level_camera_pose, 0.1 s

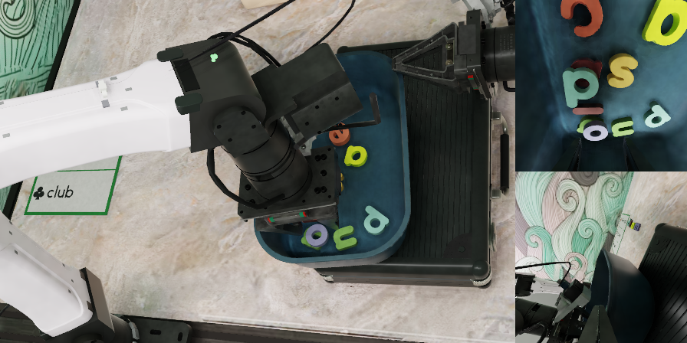R -74 647 462, -99 4 17, 8 97 23, 0. L -192 677 302, 5 99 -12, 100 -5 -1, 38. Camera 779, -32 83 46, 93 36 0
R481662366401504517508597523000 L452669325505599488600495499038

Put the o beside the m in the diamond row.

L451669325504599488600496498037
